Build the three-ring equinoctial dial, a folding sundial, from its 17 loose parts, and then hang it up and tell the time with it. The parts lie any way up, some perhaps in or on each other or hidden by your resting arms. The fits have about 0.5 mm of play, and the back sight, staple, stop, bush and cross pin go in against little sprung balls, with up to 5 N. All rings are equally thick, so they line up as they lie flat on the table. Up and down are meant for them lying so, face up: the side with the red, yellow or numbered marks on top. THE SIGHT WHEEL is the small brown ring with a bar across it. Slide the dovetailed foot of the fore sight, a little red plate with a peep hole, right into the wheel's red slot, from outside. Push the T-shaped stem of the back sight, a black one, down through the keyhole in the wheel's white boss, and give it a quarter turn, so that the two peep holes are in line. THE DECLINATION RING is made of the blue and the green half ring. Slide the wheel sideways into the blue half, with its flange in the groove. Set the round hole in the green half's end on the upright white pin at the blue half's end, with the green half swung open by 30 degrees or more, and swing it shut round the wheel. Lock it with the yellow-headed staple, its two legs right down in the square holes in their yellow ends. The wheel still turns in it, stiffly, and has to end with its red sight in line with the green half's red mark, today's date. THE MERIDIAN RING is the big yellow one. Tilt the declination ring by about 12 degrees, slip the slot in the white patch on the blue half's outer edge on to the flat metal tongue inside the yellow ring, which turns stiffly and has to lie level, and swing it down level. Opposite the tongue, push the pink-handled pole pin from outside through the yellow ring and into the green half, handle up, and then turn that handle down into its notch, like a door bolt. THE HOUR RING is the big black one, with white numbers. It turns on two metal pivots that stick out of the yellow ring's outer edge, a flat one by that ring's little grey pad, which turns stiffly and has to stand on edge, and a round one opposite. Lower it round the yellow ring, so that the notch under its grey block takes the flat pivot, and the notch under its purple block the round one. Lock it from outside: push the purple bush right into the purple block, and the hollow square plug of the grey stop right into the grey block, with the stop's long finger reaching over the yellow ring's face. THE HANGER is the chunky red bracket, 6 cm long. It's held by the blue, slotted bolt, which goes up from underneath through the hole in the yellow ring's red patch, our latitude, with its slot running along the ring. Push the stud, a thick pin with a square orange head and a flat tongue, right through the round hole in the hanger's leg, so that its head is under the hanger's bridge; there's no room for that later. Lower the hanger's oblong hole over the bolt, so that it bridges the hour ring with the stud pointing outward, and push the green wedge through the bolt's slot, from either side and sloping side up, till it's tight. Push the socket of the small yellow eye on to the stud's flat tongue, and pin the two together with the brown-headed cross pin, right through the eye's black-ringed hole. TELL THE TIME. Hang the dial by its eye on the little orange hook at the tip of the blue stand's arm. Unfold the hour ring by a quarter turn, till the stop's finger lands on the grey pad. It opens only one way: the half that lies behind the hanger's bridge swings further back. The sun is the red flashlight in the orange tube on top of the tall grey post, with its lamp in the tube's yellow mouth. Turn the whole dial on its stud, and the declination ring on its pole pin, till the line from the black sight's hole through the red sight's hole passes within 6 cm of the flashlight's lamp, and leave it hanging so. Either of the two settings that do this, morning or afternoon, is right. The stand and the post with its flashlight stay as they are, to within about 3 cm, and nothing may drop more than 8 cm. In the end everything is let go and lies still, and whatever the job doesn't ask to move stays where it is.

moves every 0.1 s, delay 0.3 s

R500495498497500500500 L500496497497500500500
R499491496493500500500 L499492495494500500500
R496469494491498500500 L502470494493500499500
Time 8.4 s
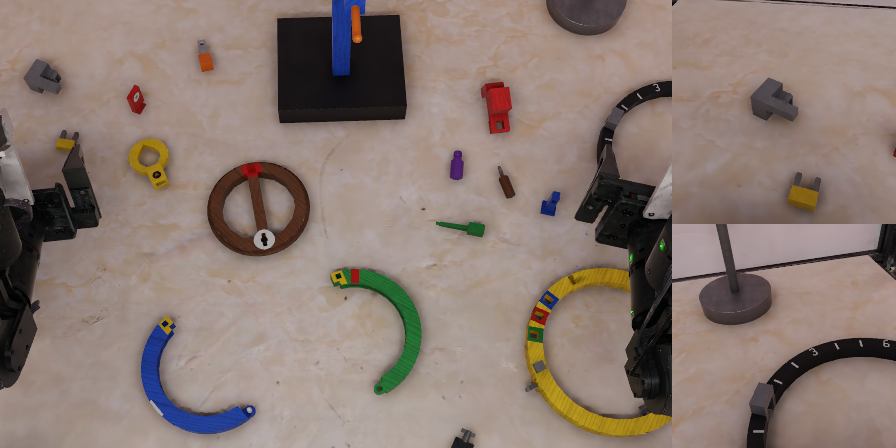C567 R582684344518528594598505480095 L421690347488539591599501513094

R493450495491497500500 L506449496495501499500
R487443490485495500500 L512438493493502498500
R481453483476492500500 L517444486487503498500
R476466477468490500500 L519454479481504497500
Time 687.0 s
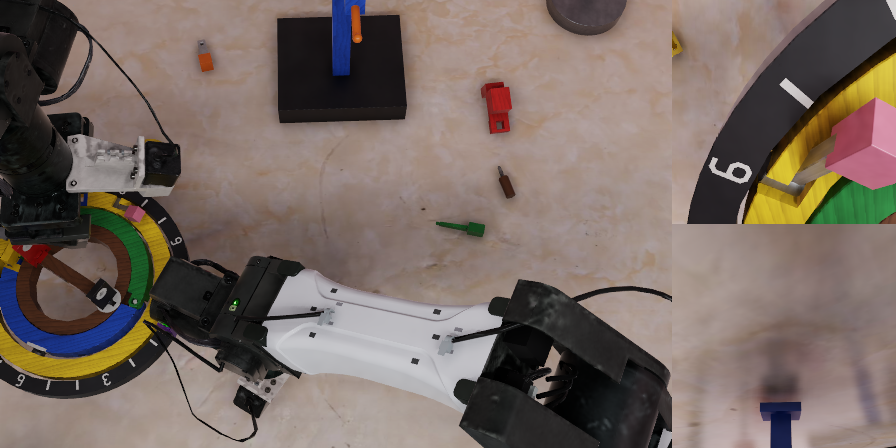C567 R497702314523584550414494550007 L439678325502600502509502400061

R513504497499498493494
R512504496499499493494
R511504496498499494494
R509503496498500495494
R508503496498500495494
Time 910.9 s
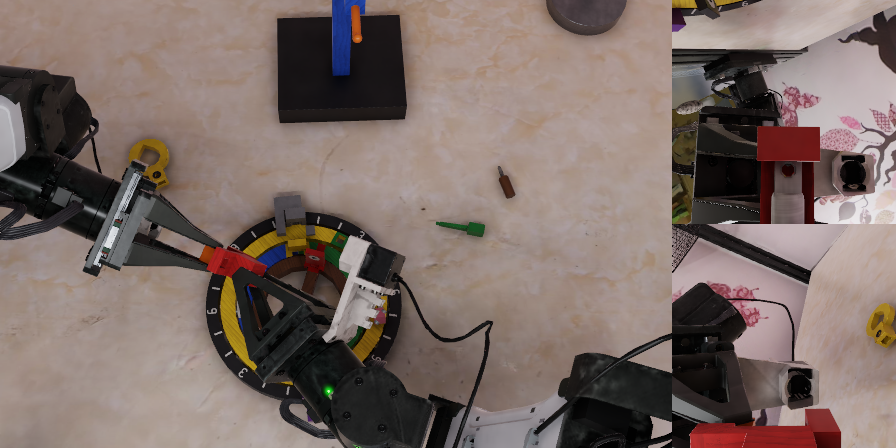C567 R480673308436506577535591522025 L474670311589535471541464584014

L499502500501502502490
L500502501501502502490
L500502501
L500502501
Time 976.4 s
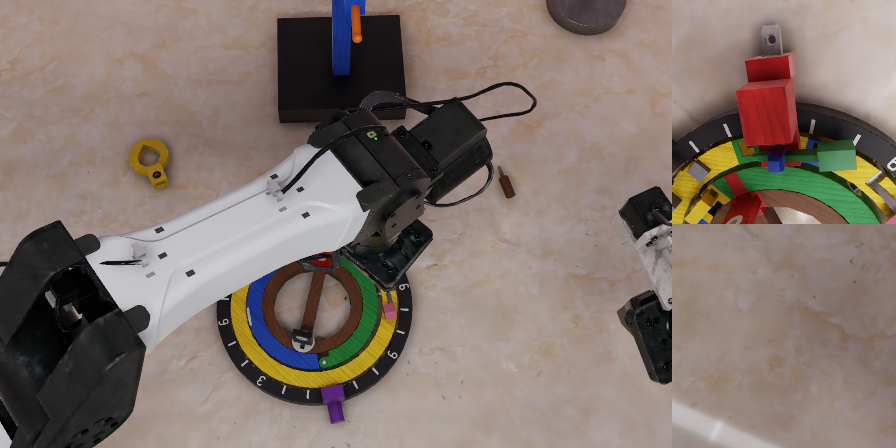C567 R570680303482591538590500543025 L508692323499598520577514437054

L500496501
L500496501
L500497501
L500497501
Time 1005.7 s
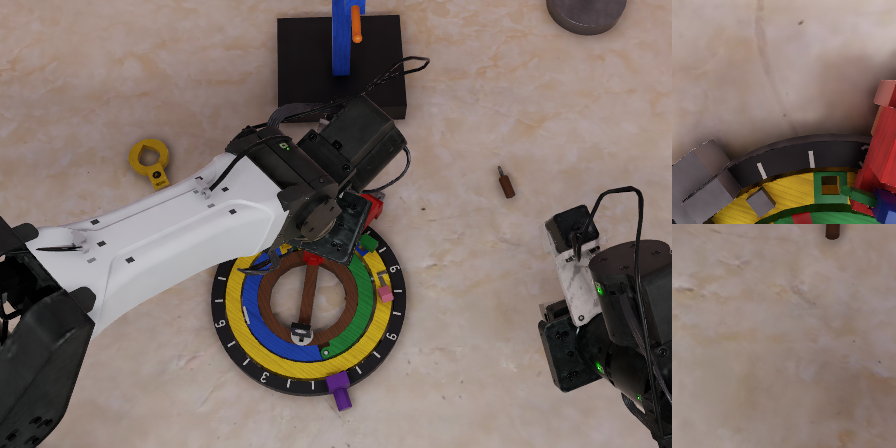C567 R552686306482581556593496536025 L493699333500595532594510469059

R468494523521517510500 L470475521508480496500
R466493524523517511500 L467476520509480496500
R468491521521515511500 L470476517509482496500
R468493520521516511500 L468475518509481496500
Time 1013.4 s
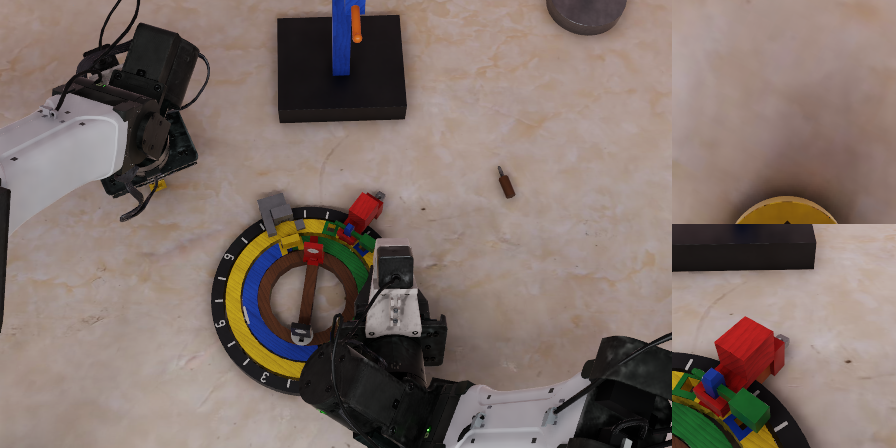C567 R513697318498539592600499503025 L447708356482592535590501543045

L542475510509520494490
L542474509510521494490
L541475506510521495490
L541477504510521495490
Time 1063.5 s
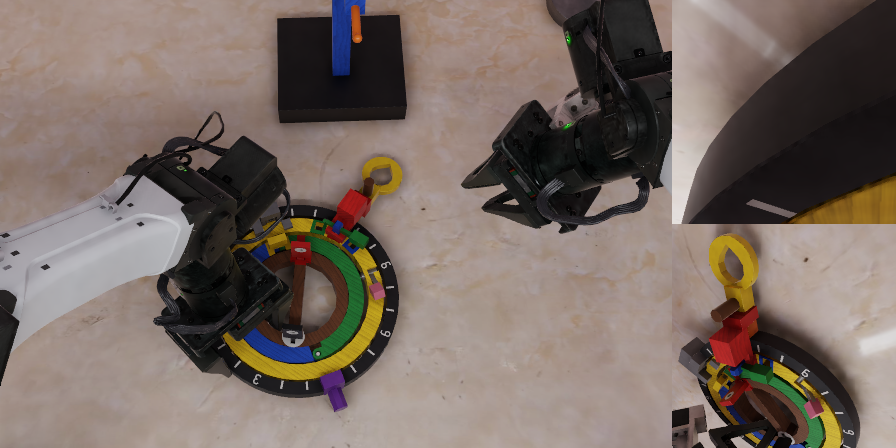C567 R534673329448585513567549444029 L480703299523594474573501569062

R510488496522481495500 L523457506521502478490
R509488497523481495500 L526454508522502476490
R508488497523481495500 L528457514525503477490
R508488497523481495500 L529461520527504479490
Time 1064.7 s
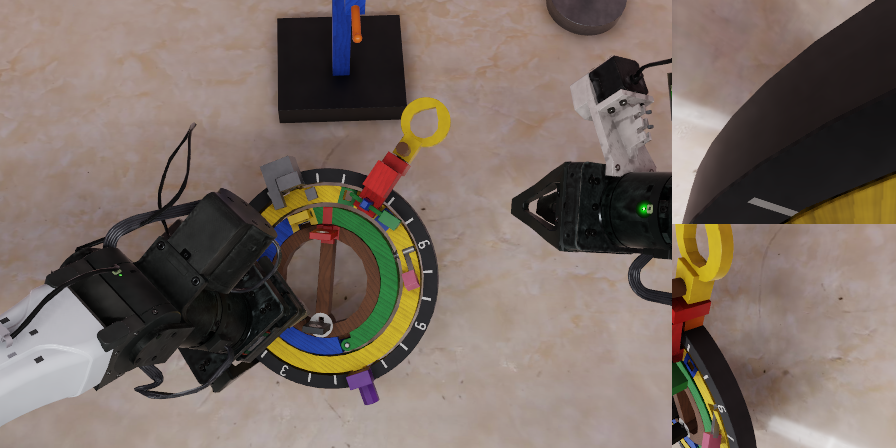C567 R542658319446575537584551520029 L488692301542589515572457554062

R500486499524483494500 L539455550544494485490
R500486499524483494500 L538450547543493483490
R499485500524484494500 L536445543543491482490
R498490502518488495500 L530445538535492482490
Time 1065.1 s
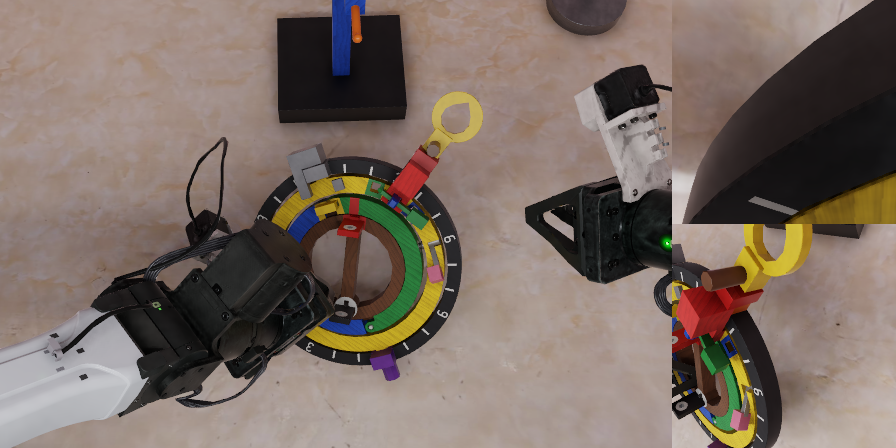C567 R544653316444570544582538543029 L494697308541583537573446542062

R498490502518488495500 L528441535535491481490
R498489502520487495500 L525438531535490479490
R498487500523486494500 L524437527537488478490
R498484500525486493500 L520435521536487476490
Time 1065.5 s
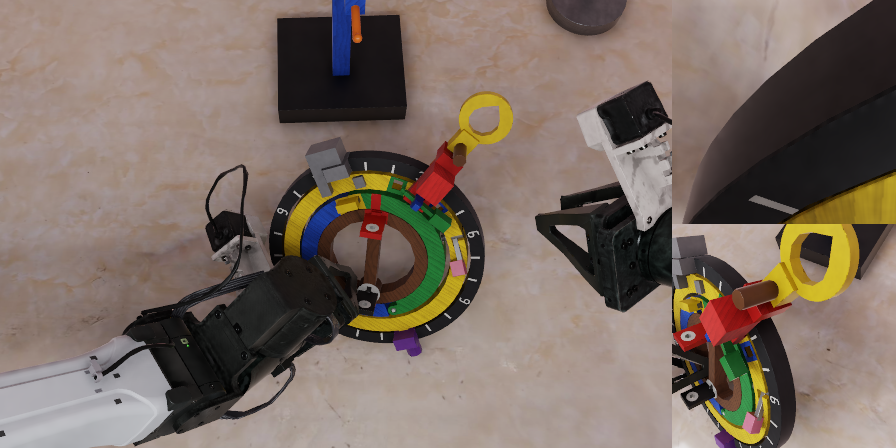C567 R544649313442564550577523559029 L499696313541572556571436530062

R497483500525486493500 L517431519536485474490
R497483501525486492500 L511427516535483472490
R496484501525487492500 L506426512534482470490
R495486501525487492500 L499427507531481469490
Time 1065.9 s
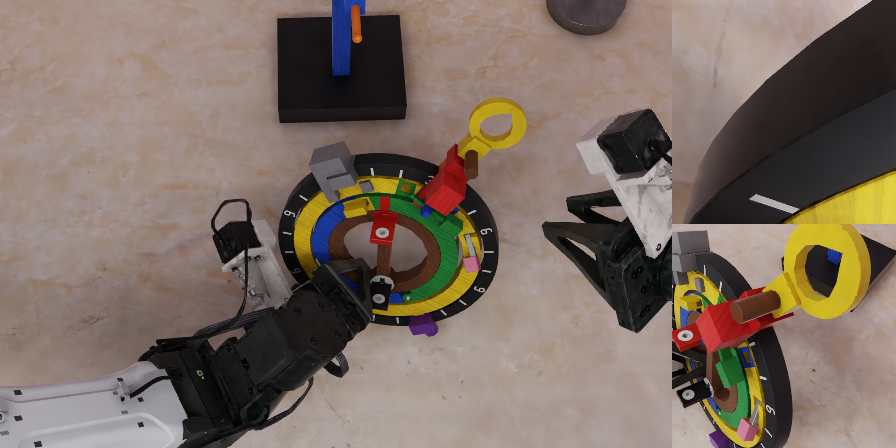C567 R545646311440558556571505571029 L503694314541557572566428519062

R494487501525488492500 L493429503529479467490
R494486502526488491500 L490434499525480467490
R494484502527489491500 L487439495522481467490
R493482501527489491500 L487448501516485470490
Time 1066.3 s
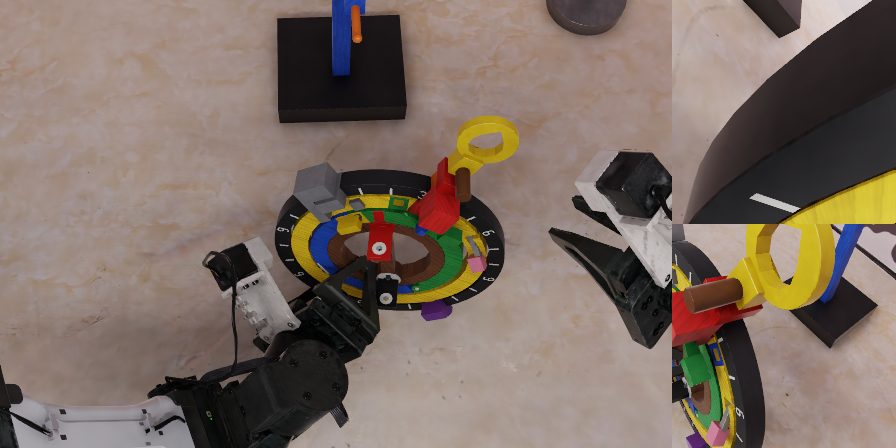C567 R545642309438549561562482577029 L504688314538536585557418508062

R492483501527490491500 L489456508512488472490
R492482501527491491500 L492464517507491476490
R492482502528492490500 L494470522504494478490
R493482503528494490500 L496470519504495480490
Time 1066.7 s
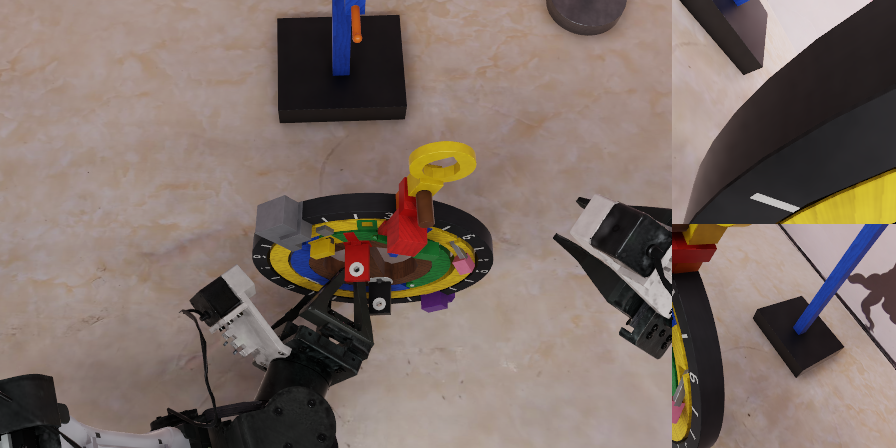C567 R544638307437540567552458574029 L502683311533519592545411502062

R494482504528495490500 L501470512505497482490
R494482504529497490500 L506469505506499484490
R494481505529498490500 L507469504507499485490
R493481504529499490500 L506468504507499485490
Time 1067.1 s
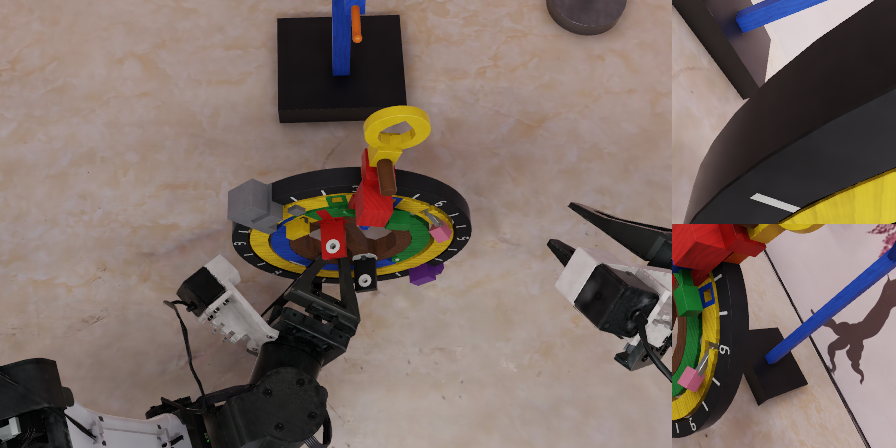C567 R542634304434529569540436566029 L499683316528518594539408506062

R494480506530501490500 L506467504507499485490
R494480506530502491500 L506467504507499484490
R494479506530503491500 L506469504506499485490
R493478507531504492500 L504473503506499487490
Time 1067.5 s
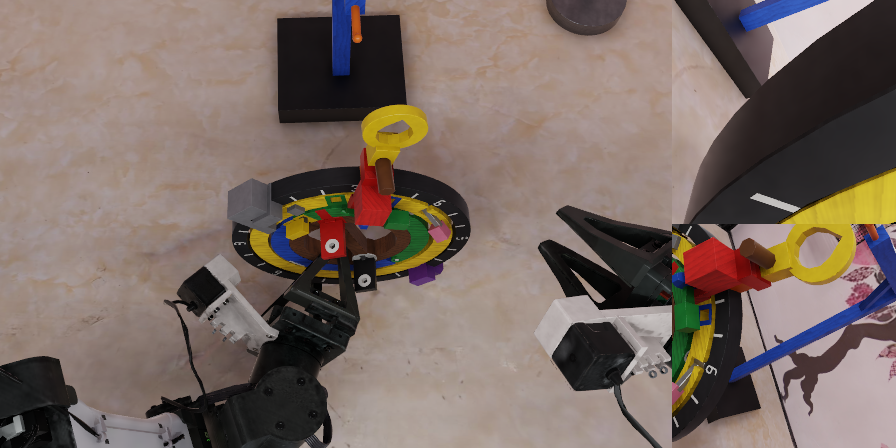C567 R539631302432518571528418549029 L499683316528518594539408506062

R491477507531505492500 L502478502505499490490
R488479508531506493500 L500483502503499492490
R486478508530507494500 L499488501502499495490
R492480509524508497500 L499493501
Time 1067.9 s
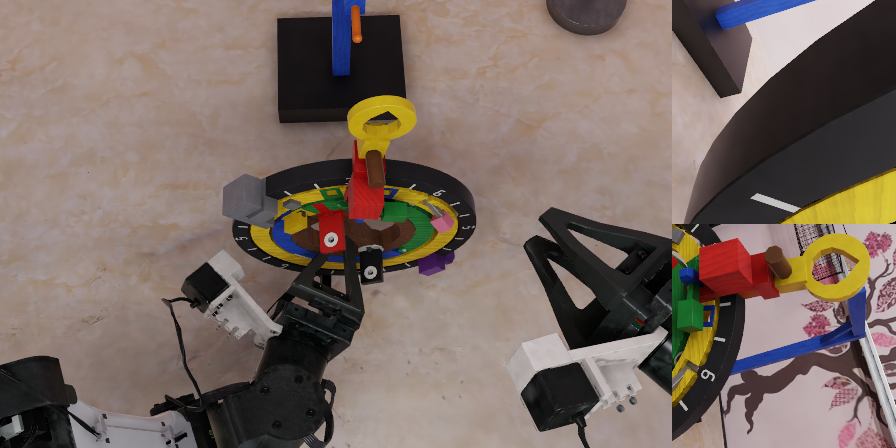C567 R535629301431507572518405527029 L501679316530513595531405503062

R493483511519508498500 L499498501
R494487511516508498500 L499502501
R491490509514506498500 L499503500
R491493507512505499500 L500503500
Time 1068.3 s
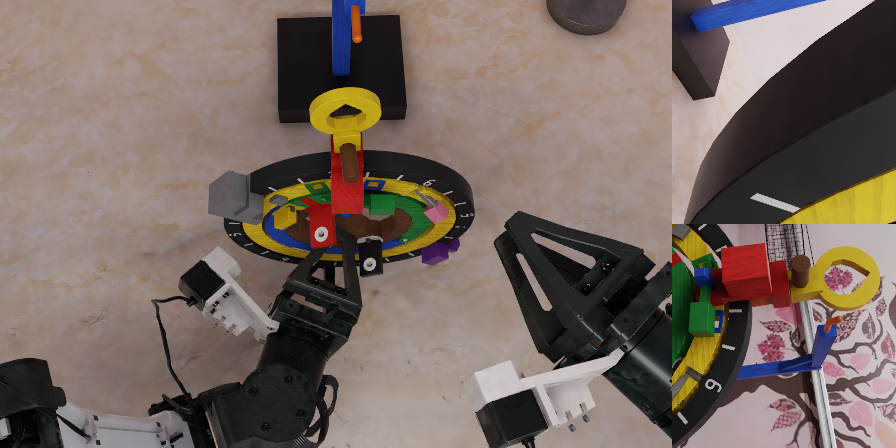C567 R530626301431496572510401503029 L501675317530509595525403501062

R494492507510505500500 L500503500
R494492507509504500500 L500503500
R494492506509503500500 L500503500
R492495506508503500500 L500503500
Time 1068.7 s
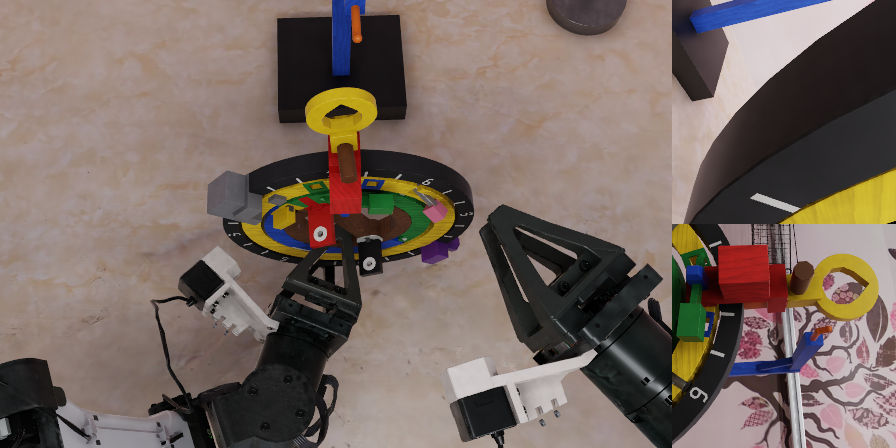C567 R527626302432491573505400493029 L501674317530508595525403501062

R494495504506502501500 L500503500
R497494504505502502500 L500503500
R500492504504503502500 L500502500
R500493504503503502500
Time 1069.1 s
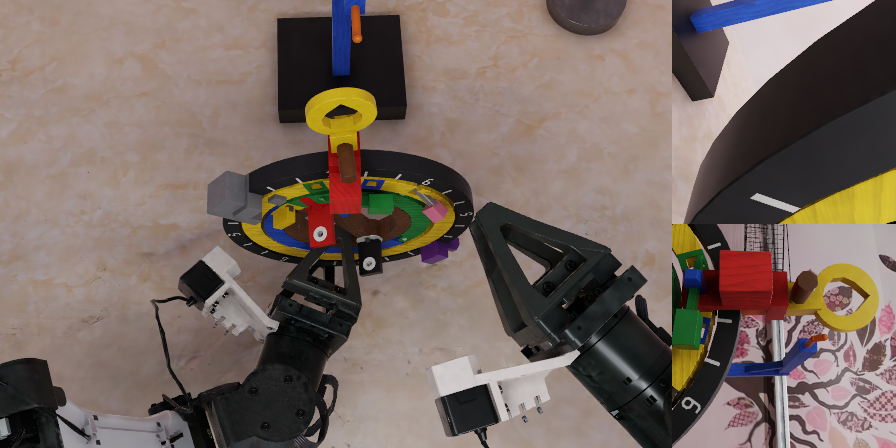C567 R525626302433488573503401487029 L501674317529509595525403501062

R499494504502502502500
R499494504502502502500
R499495503
R500496502
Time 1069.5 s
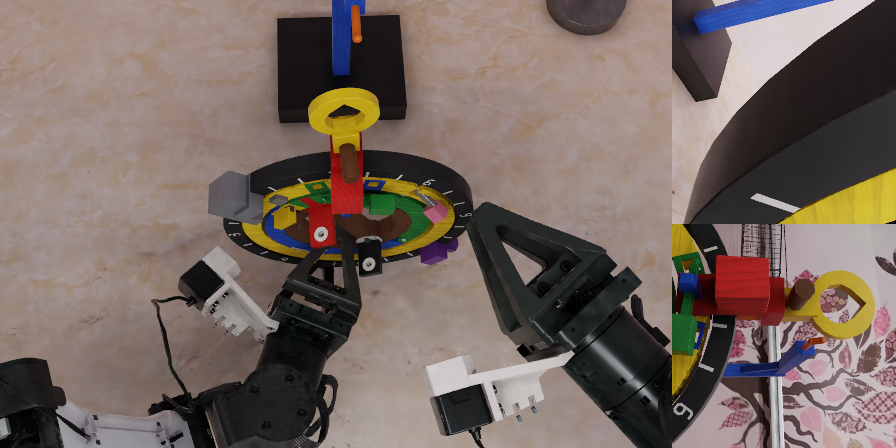C567 R525626303433487573502401484029 L500675317529509595526403501062

R500497500
hold
hold
hold
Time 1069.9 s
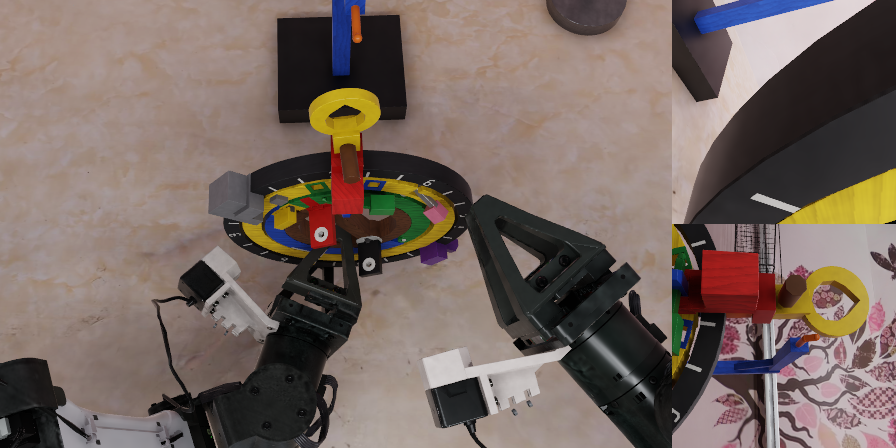C567 R525625303435485574503402483029 L500675317529509595526403501062

hold
L500500504500500501490
L499500509500501502490
L499500513500500503490
L500500513500501504490
L503500508500502504490
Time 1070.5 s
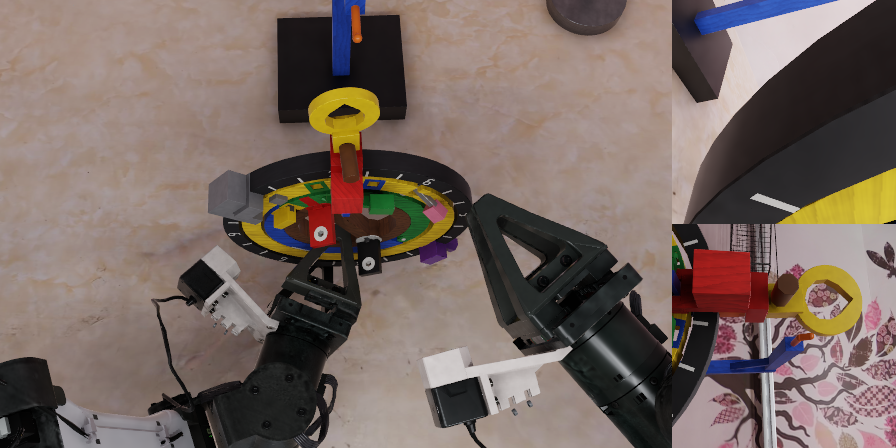C567 R525624303435484574504402482029 L500675317529509595526403502062

L503501506500502504490
L503502506500502504490
L502501507500502504490
L502501508500501504490
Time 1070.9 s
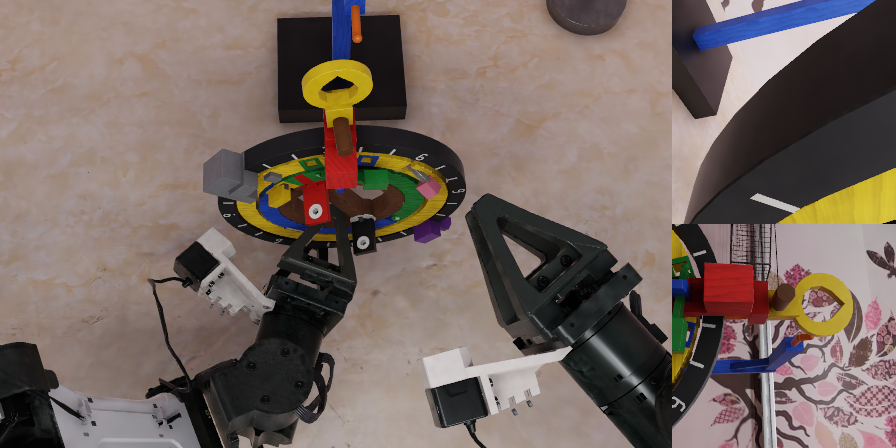C567 R525624303435484574504402482029 L499674322527510596526404502062

L501501508500501504490
L502501508500501504490
L502501505500502503490
L503502503500502503490
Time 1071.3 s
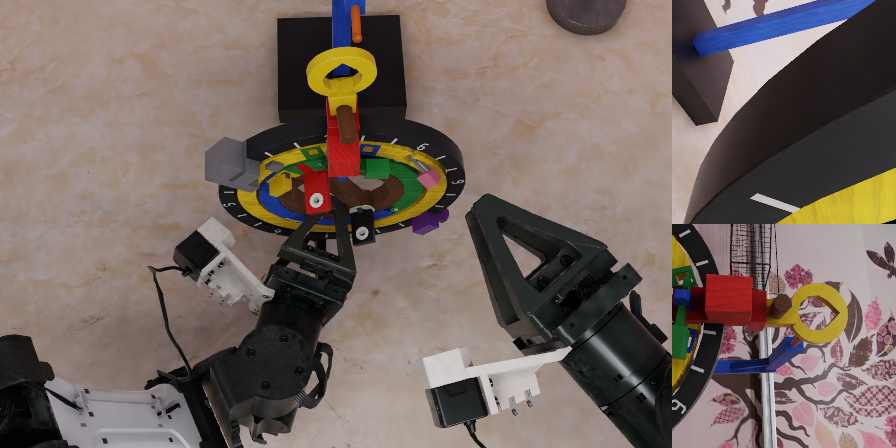C567 R525624303435484574504402482029 L499674324527510596528404503062

L504502500501502502490
L504502500
L503501500
L503501500
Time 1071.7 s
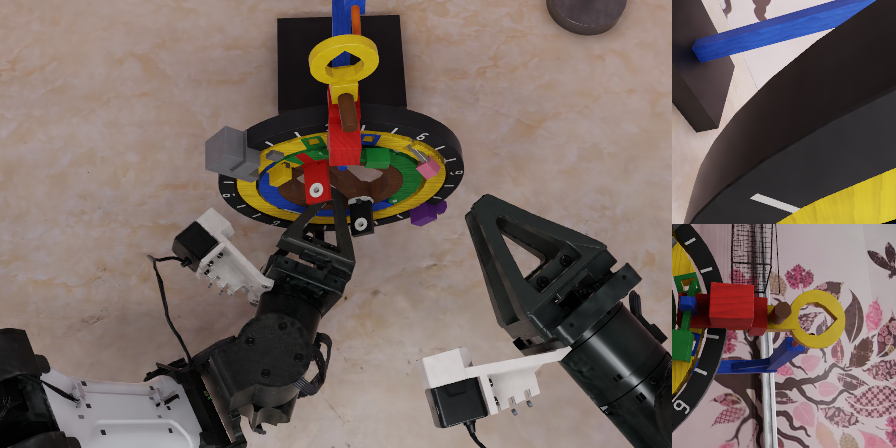C567 R524624303435484574504402483029 L498674326527511596529404503062

L503501500
L502500500
L502499500
L501497500
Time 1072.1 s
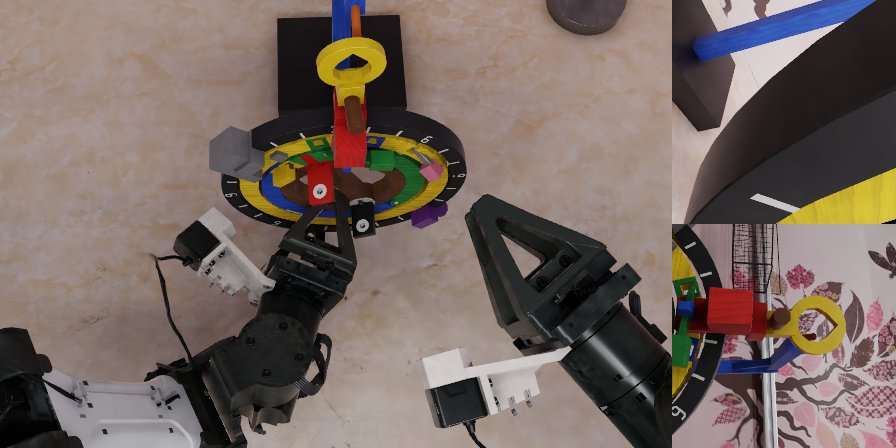C567 R524625303435485574504402483029 L499675326527511596531405502062

L501498500
hold
hold
hold
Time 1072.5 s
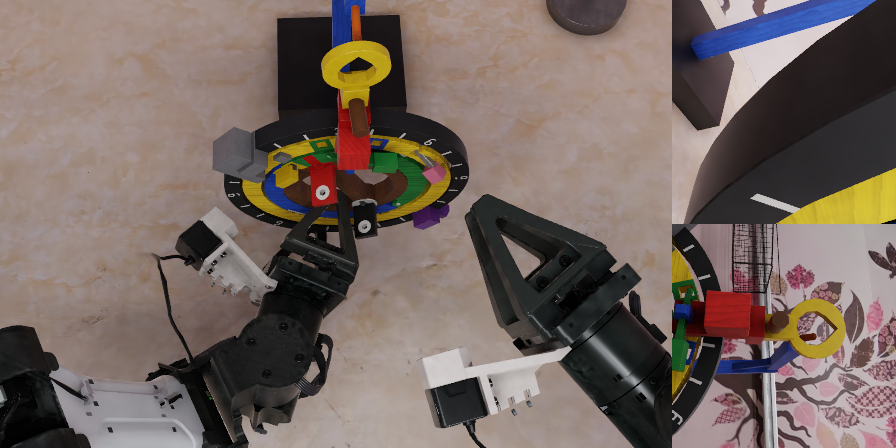C567 R524625303435485574504402483029 L499675326528510595531405501062

hold
L500501501
L500501503499501501490
L500500505
L500500507
L499501509
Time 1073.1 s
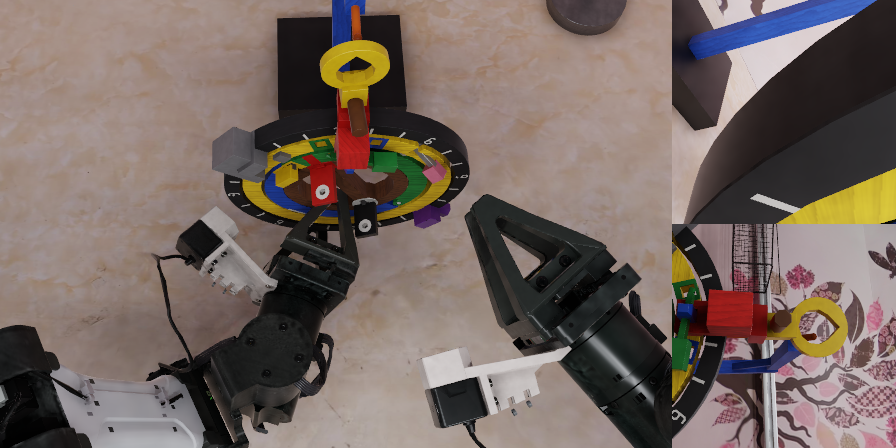C567 R524625303435485574504402483029 L499674326528510595530405501062

L498503510
L498505510
L498506510498500503490
L499505510498500503490
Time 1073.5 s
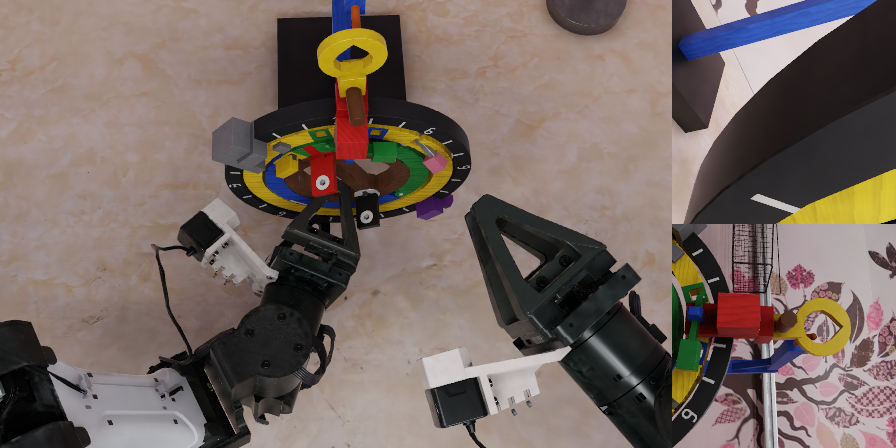C567 R524625303435485574504402483029 L500673328529509595529404501062

L499504510
L499505510
L499506510
L498507510
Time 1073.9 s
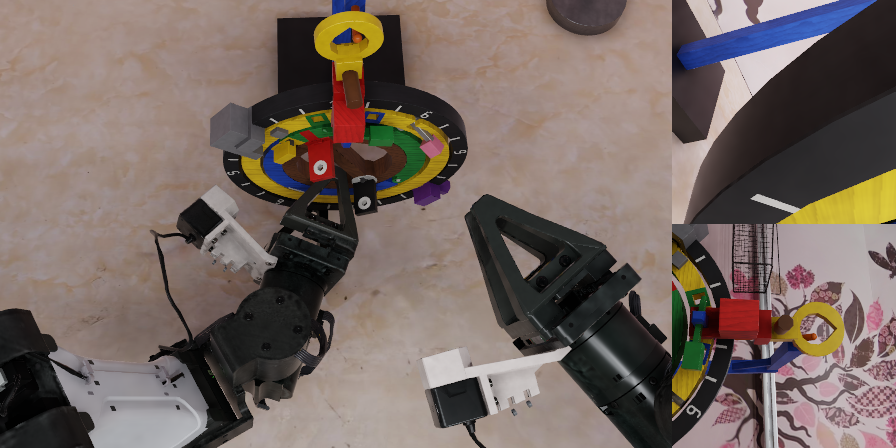C567 R524625303435485574504402483029 L499673331528509596529404501062

L498506509
L498507507
L499508504
L499509503
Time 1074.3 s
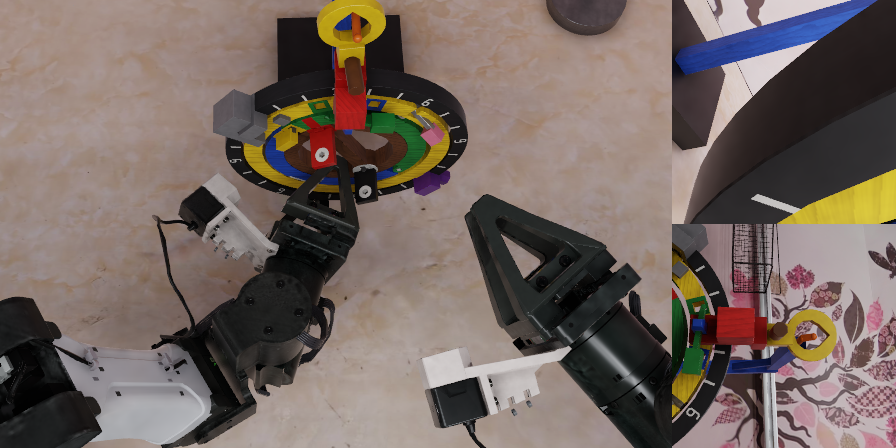C567 R524625303435485574504402483029 L499674334528510596529404502062

L499508502
L499504502
L498500502
L498497501
